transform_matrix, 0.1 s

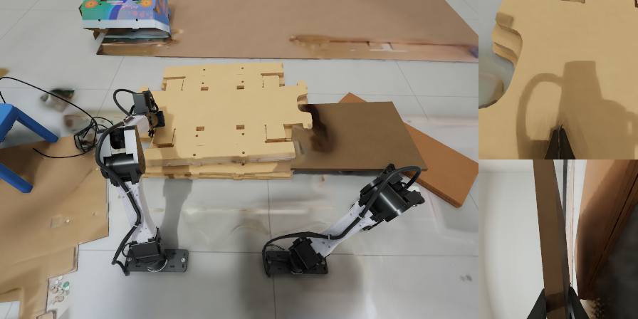R 316 -596 104, 89 -46 4, 3 -2 -100, 18. L 566 332 70, 70 12 -70, 18 -98 1, 0. Camera -158 -32 867, 55 -1 -84, 1 -100 1
right matrix: -0.461 0.032 0.887 0.316 -0.887 -0.021 -0.461 -0.596 0.004 -0.999 0.038 0.104; gripper: 0.018
left matrix: 0.692 0.178 0.700 0.566 0.133 -0.984 0.120 0.332 0.710 0.010 -0.704 0.070; gripper: 0.000

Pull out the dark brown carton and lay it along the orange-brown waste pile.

right matrix: -0.460 -0.068 0.885 0.316 -0.888 0.040 -0.458 -0.596 -0.005 -0.997 -0.079 0.052; gripper: 0.000
left matrix: 0.708 0.186 0.682 0.563 0.137 -0.983 0.125 0.337 0.693 0.005 -0.721 0.060
